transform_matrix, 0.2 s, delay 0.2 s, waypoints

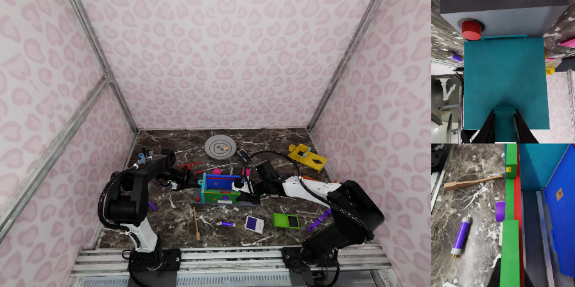R 226 -42 77, -2 75 -66, 100 -2 -5, 10. L 280 137 116, -7 -86 -51, 100 -8 0, 22. Camera -140 64 874, 66 -1 -75, -2 -100 0
right matrix: 0.050 0.999 -0.016 0.226 0.663 -0.022 0.748 -0.042 0.747 -0.048 -0.663 0.077; gripper: 0.010
left matrix: 0.040 0.997 -0.066 0.280 0.512 -0.077 -0.855 0.137 -0.858 0.000 -0.514 0.116; gripper: 0.022

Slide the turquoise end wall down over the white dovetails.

right matrix: 0.065 0.998 -0.028 0.223 0.673 -0.023 0.740 -0.044 0.737 -0.067 -0.672 0.073; gripper: 0.000
left matrix: 0.033 0.997 -0.070 0.278 0.535 -0.077 -0.841 0.139 -0.844 -0.010 -0.536 0.106; gripper: 0.000
